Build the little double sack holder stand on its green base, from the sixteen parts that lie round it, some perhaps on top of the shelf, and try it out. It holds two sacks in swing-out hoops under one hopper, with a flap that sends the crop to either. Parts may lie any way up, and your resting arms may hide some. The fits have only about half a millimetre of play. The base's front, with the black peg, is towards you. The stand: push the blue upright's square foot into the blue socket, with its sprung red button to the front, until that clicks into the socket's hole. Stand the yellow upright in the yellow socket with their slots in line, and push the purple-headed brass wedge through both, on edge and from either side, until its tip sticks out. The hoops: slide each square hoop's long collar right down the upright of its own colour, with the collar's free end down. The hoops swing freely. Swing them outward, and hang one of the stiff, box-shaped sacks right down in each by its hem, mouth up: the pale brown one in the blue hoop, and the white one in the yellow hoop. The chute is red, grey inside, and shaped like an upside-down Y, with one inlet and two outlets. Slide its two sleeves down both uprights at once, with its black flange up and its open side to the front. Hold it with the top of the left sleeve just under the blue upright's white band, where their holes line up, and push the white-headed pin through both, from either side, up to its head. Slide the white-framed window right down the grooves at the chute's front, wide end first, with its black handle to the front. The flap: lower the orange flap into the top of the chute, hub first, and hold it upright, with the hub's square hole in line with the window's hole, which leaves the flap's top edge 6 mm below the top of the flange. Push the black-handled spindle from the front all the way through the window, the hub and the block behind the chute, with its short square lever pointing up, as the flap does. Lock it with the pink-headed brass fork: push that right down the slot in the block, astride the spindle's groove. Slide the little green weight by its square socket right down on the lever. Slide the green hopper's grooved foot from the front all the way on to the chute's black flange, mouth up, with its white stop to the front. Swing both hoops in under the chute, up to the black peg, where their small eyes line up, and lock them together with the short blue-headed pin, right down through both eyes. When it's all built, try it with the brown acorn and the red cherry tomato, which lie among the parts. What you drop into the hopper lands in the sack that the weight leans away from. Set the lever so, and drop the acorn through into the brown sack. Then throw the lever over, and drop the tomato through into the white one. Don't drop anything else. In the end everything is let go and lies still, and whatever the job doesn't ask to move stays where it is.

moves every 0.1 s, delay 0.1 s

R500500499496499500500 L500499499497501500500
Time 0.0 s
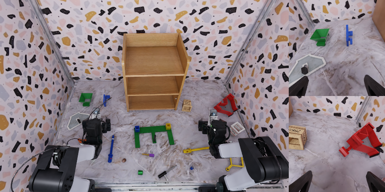C551 R598705373525538589596478482090 L436702372477539589597516518091

R500499499492498499500 L501498498493502501500
R492498495487490500500 L507495495489510500500
R486496494484482501500 L513491493488516498500
R477504483479472504500 L521496482484526495500
R468514473473464507500 L528505472479534493500
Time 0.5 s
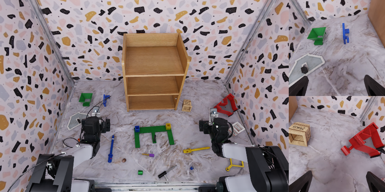C551 R597703372518546587597477492090 L438699370485546587598516509091

R459515458471458514500 L535506459478539488500
R452509447471455519500 L542502450478543483500
R447492436477454527500 L547490440482543477500
R443478429481455534500 L550479434486543472500
R444460428489461539500 L549466433492538468500
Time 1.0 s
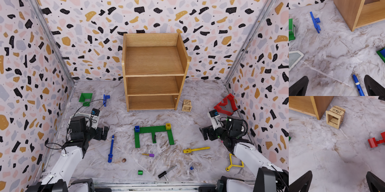C551 R588702359474567570593498537090 L446697357527562574595497468091

R445446430495466542500 L547456435497533465500
R453440441500475538500 L540452445501526468500
R461438452504481535500 L533451453504520471500
R474454468504488524500 L522462469505513480500
R485469480504493515500 L512473481505507488500
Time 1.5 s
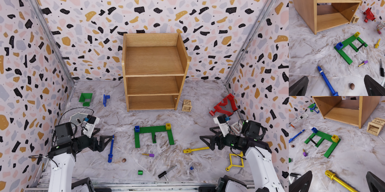C551 R576684340433549555573530562090 L457683339565547560576469443091

R490481488502496509500 L508483490503504493500
R492487493501497506500 L505488495502503496500
R493488495501497505500 L504489497502503497500
R494489496501498505500 L503490497502502497500
R495490496501498505500 L503490497502502497500
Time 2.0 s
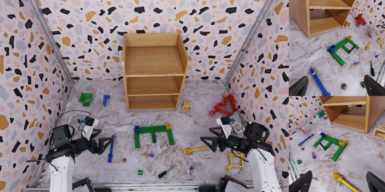C551 R575680338428543555569533565090 L458680336569542559572466440091

R495490496501498504500 L503490498502502497500
R496492496500498503500 L502492498502502498500
R497494498 L501494499
R499497499 L501498499
hold
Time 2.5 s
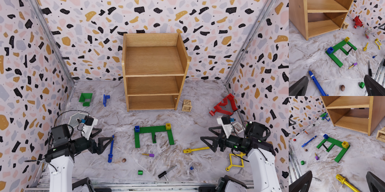C551 R573678337426540553566535566090 L459678336571539559570465438091

hold
hold
hold
L499508501493498501460
L499516502486496502460
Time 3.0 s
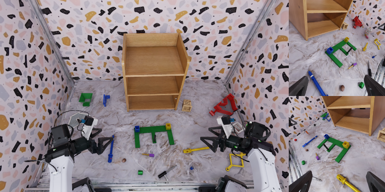C551 R573678336425540553566535567090 L459677335571539559570465438082

L498525502476493504462
L497532502469491506483
L495538500463489510491
L493542498460487513500
L492543495459486518500
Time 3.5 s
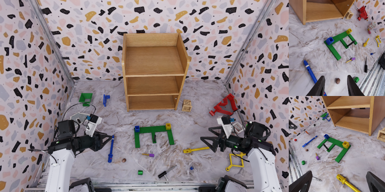C551 R573678337425540553566535566090 L461685336568556547573452452036

L489544492458484522500
L486542490460483527500
L483539489463483531500
L479535488467482536500
L476532487470482540500
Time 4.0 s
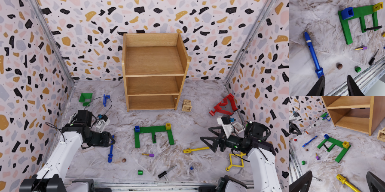C551 R573678337425540553566535566090 L462699334547586518588456483036

L475527490477484541500
L474524494483486541500
L480526497490491533500
L487528499495495525500
L489523499497497517500
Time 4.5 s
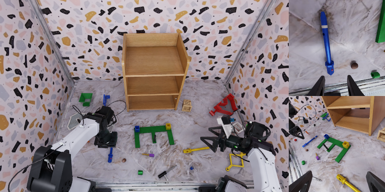C551 R573678337425540553566535566090 L461708332511599498599489497036

L491517499498497512500
L489512497498497509500
L489509496498498508500
L489508496498498507500
L489508495498498507500
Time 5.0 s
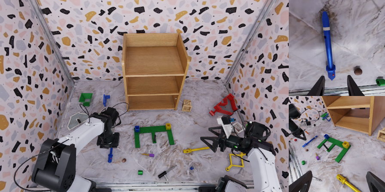C551 R573678337425540553566535566090 L461711333505600496600495498036

L490508495498498507500
L490508495498499507500
L491507496498499506500
L494504497499499505500
L496502498
hold
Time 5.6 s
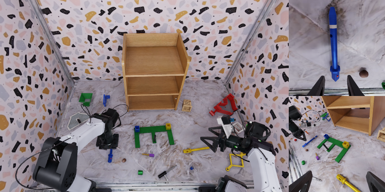C551 R573678337425540553566535566090 L458713332499600495600501500035

hold
hold
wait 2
L501503503502500499500
L501506505503500498500
L501513505503500498500
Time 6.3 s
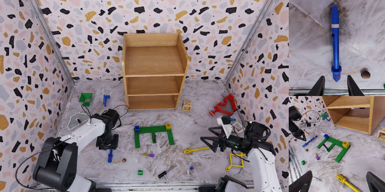C551 R573678337425540553566535566090 L458714331498600495600502500035

L502517506503501498500
L503520506503501498500
L503521507503501498500
L502517504501501499500
L501514500499501499500
